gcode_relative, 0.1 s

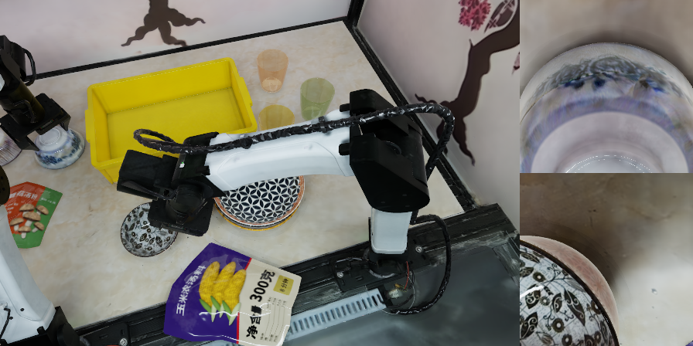R 168 73 84, 12 30 -95, -39 -86 -32, 45. L 479 322 65, 14 9 -99, 52 -86 0, 69. Camera -112 -12 711, 48 -15 -87, -29 -96 0

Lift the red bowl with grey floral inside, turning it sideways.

T1 G91 G1 X-0.4 Y-0.2 Z-3.6 A-0.3 B0.2 C0.0 S45.7
T2 G91 G1 X0.5 Y-0.2 Z0.0 A0.0 B0.0 C0.0 S70.4
